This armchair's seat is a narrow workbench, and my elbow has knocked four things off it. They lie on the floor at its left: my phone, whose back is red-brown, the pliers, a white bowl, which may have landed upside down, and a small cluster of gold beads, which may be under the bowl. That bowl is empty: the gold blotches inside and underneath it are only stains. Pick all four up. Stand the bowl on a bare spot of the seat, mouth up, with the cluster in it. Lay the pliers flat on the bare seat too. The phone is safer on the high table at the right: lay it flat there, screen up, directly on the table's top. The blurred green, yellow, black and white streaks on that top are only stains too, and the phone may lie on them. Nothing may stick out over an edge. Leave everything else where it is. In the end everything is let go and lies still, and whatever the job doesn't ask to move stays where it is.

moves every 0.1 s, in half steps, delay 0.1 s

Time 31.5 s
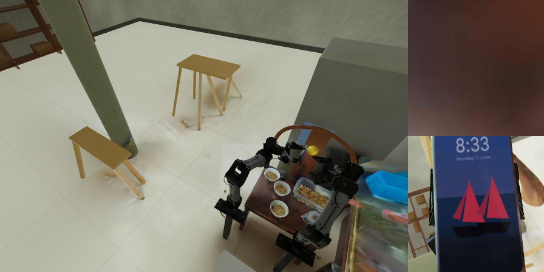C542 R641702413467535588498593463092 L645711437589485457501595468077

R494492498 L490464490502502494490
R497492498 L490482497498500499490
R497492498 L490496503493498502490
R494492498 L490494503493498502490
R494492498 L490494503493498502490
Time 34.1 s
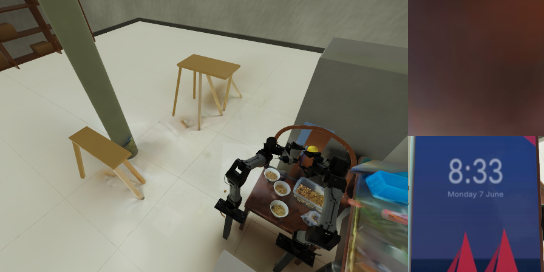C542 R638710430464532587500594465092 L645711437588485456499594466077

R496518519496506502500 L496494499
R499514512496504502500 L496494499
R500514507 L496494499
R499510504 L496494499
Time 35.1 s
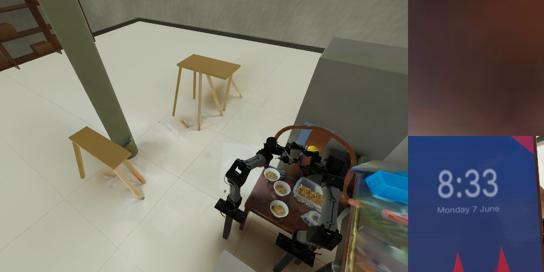C542 R638711432466533588499594465092 L645711437588485456499594466077

R494486491505500496500 L497494498
R496486492505500496500 L497494498
R497486490505500496500 L496494499
R497486490505500496500 L497494498
R497486490505500496500 L497494498
R497486490505500496500 L497494498
R497486490505500496500 L496494499
R496486492 L496494499
R496490495 L497494498
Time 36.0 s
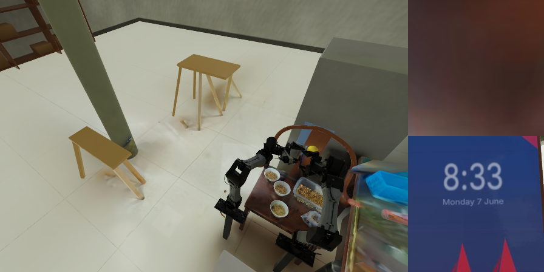C542 R637710432466532589499594466092 L645711437588485456499594466077

R500494497 L497494498
R501494498 L497494498
R500494500 L497494498
R500494500 L497494498
R500494500 L497494498
R500494500 L497494498
R500494500 L497494498
R501494498 L497494498
R501494498 L497496498
R500494500 L497496498
R500494500 L497496498
R500494500501500498467 L497496498
R501496498501500498467 L497496498
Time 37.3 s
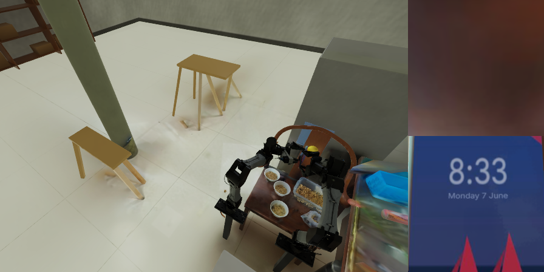C542 R637709431467531589500594467085 L645711437588485456499594466077

R501496498501500498483 L498496499
R500498500501500498483 L498496499
R500498500501500498483 L498496499
L498496499501500498516
L498496499501500498516
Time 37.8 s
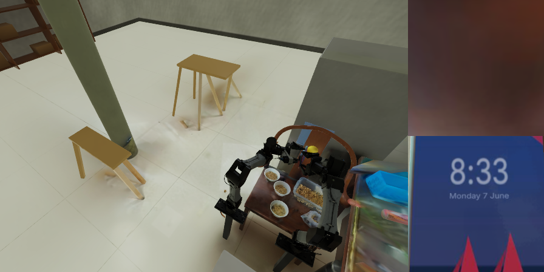C542 R637709431467531589500594467077 L645711437588485456499594466078

L498498499501500498512
R500496500 L503502502
R498496499 L506508505
R498496499 L506508505
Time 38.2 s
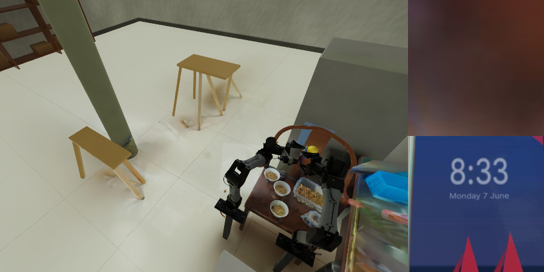C542 R637709431467532589500594466077 L644710436588485456500594467091

R497496500 L494510505
R498496499 L481510506
R499482484505500496490 L462518514494498508500
R503470470509500492490 L446526520490494510500
R520480445503510482490 L429540525483486517500
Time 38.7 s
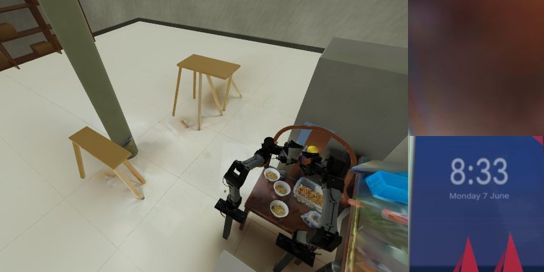C542 R637709430467532589500594466077 L640709437589484457501595468091

R539484430499518474490 L421558526472482524500
R550496412493526462490 L417570531466472530500
R556504407490530456490 L418574534464464528500
R558518404484534451490 L421576534465460527500
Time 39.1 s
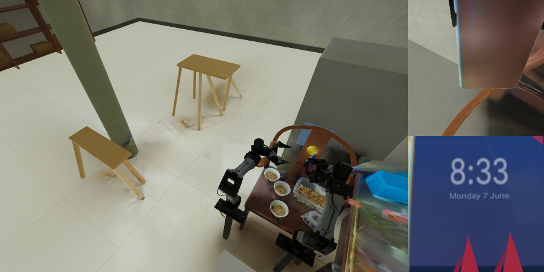C542 R644712418481542589503590458077 L625715441596490472496589455091

R560530405481536449490 L424578539468456526500
R560522405479536447490 L431582543468454526500
R561516403477538446490 L433584547471452526500
R563512407474538448490 L434576549474452525490
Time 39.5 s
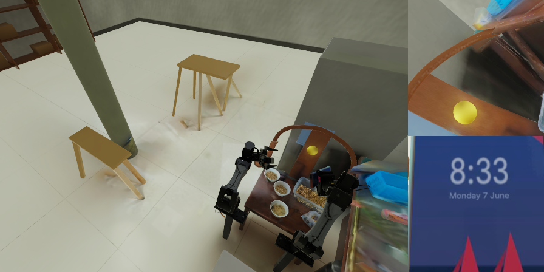C542 R652717400510554584512583445077 L611725444600503496495576435091

R565508411471536449490 L434568549475452527490
R579512416463534456490 L434568546475454527480
R591516423457532464490 L436568547475456527484
R596506419453528466490 L435570551471458529481
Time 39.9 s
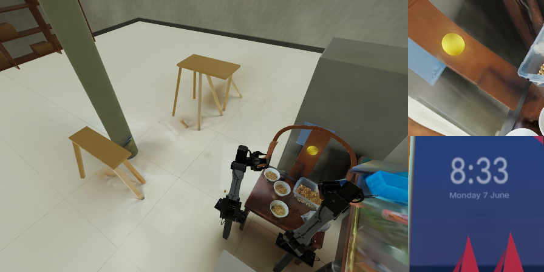C542 R662719385541560568514570430077 L599738449596520521504560420071

R600502415450526470490 L437576555466460530489
R608496408449522472490 L436576557464462528494
R609488402449518472490 L433578555463462530500
R609492396449512478490 L429578552461464529500
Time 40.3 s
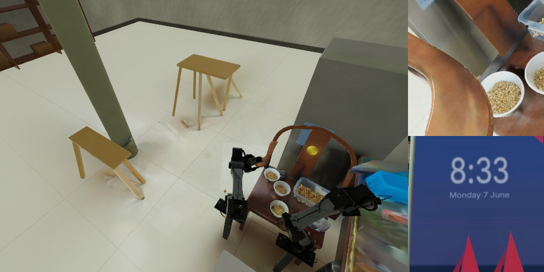C542 R679719370561567542506549413077 L588751455584541535517541410056

R607496392450510483490 L429580552463466527500
R602508389452506492490 L429598557457466525500
R600520387454504498490 L429614557452464524500
R585540391459502505490 L432626559451464523500
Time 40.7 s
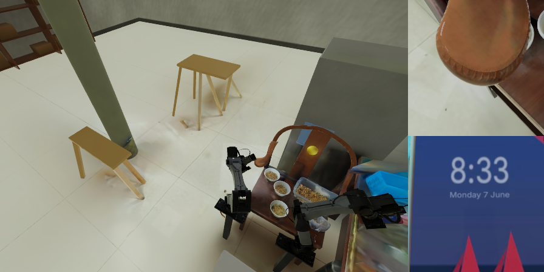C542 R695720354568571521500529404077 L578762462571558539529525408056

R575560394465500511490 L433634557449464522500
R554574416471500519490 L436650553449464519500
R540588435479498525490 L440656548448464516500
R517570470487496518490 L449664539451464516500
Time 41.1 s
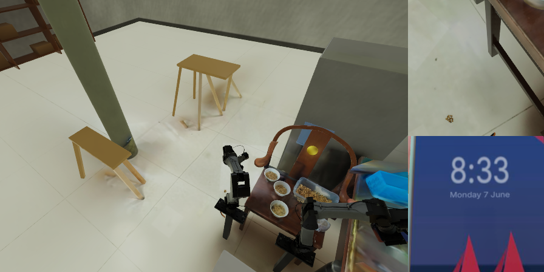C542 R708729336564577504496509400077 L566784475555577534545507411056

R500548493490496510490 L456668532452466514500
R493534500495498504490 L465672521453466513500
R492524494498502499490 L472674514456466512500
R494514498 L477672515462466512500
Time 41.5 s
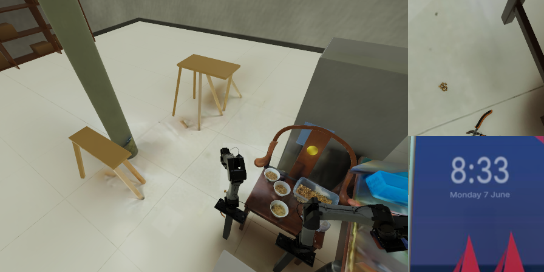C542 R709737332559581501497503400077 L559808485542586528560497420056

R496512502 L479668519466464512500
R496508502 L485670511467466511500
R496506502 L488672506469464512500
R499504502 L490670510475464511500
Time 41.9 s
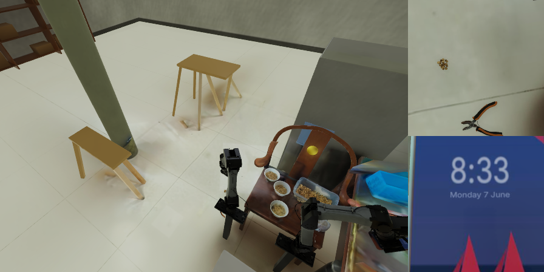C542 R709739333559581500497503400077 L555834491531592523573492432056

R499504502 L493670510477464511500
R496508502503502502490 L492670507477464511500
R496514502504502505490 L493672502479464512500
R496514502504502505490 L492670504483464510500
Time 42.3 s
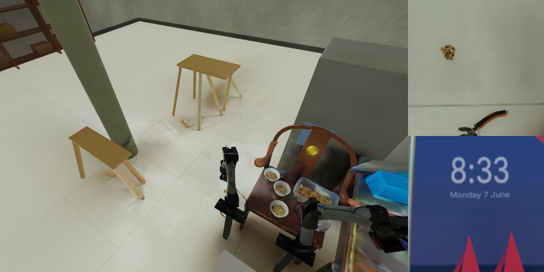C542 R709739333559581500497503400077 L553860495522595520584492447056

R496512502504502505490 L492670501483464510500
R497512500 L488668499486466509500
R499510502 L490666500486468509500
R499510502 L487648491486472509500
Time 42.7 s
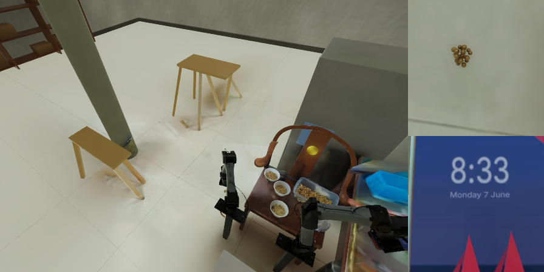C542 R709739333559581501497503400077 L552883500514597519592494460056

R499510502 L486630482484474508500
R500510500 L492596474486482505500
R500510500 L501574471489488505500
R499510502 L505550466489494502500
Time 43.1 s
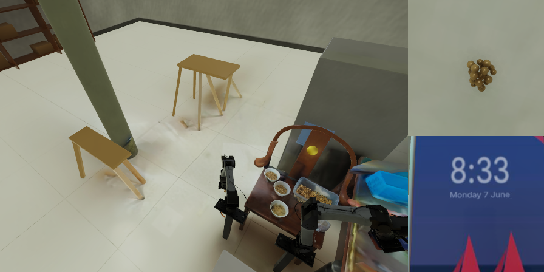C542 R709739333559581501497503400077 L549903504508598518596497473056

R499510502 L506538462489496502500
R499510502 L505532459489498502500
R500510500 L505532459489500502500
R500510500 L505526466493502500500
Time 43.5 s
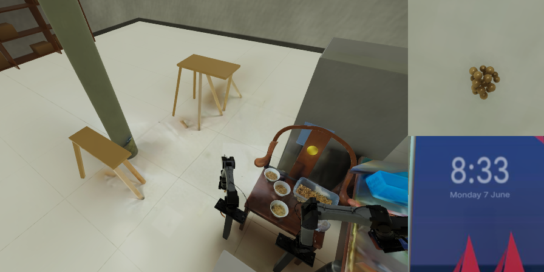C542 R709739333559581501497503400077 L549904505507598518597497476056

R499510502 L502518477496502499500
R499510502 L503518475
R499510502 L502518474
R500510500 L502518474
R499510502 L502518474
R499510502 L502518474
R500510500 L502518474
R500508500 L502518474
R500508500 L502518474
R500508500 L502518474
R502508501 L502518474493502500500
R500508500 L502518474493502500500
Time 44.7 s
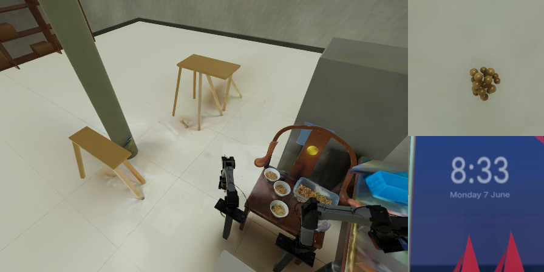C542 R709740333558581501497503400077 L549904505507598519597498476056

R500508500 L502516477
R500508500 L502516477
R500508500 L502514477
R500508500 L501514478
R500506500 L501514478
R502504501 L501514478
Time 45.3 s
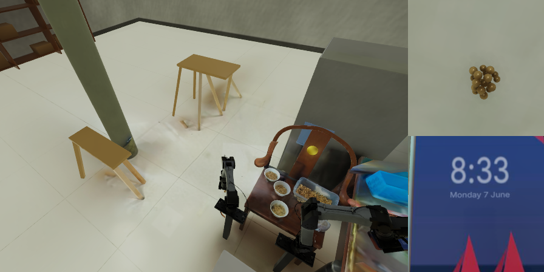C542 R708740333558582501497503400077 L549904504507598518597498476056

L501514478
L502514477
L501512481
L502508487
L502504491
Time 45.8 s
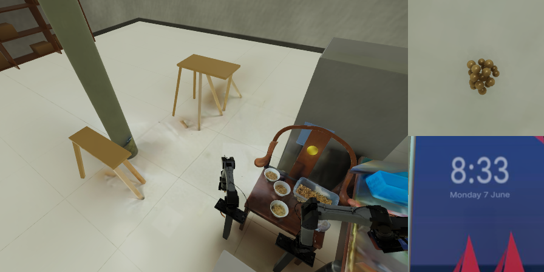C542 R708740333558582501496504400077 L549906503507598517597497476056

L502504491
L502504491
L502504491
L502504491
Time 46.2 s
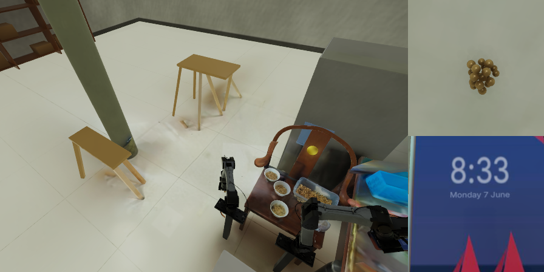C542 R709740333557582501496504400077 L549906503507598517597497476056

L502504491
L502504494
L501502496
L502502497
hold
